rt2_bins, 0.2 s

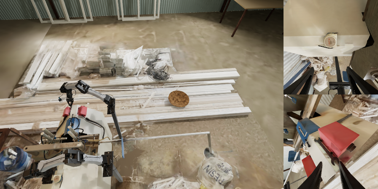R 470 -351 20, 4 68 -73, 55 -63 -55, 42. L 396 391 128, -2 3 -100, -2 -100 -3, 81. Camera -273 641 1414, -5 -61 -79, -100 9 0

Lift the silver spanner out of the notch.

0 129 128 123 128 128 128 141 128 128 128 128 128 128 33
